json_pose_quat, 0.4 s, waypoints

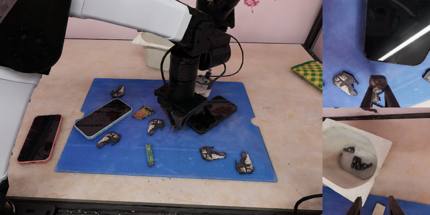R 497 -103 160, 56 21 -80, 10 -98 -19, 35. L 231 -27 41, -2 4 -100, -67 -75 -1, 13. Camera -154 -1 445, 74 3 -68, 4 -100 0
{"right": {"position": [0.497, -0.103, 0.160], "rotation": [0.105, -0.949, -0.022, -0.296], "gripper": 0.035}, "left": {"position": [0.231, -0.027, 0.041], "rotation": [0.013, -0.934, 0.356, 0.018], "gripper": 0.013}}

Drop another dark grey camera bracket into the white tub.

{"right": {"rotation": [0.110, -0.948, -0.028, -0.296]}, "left": {"position": [0.233, -0.030, 0.056], "rotation": [0.003, -0.935, 0.355, 0.008], "gripper": 0.000}}
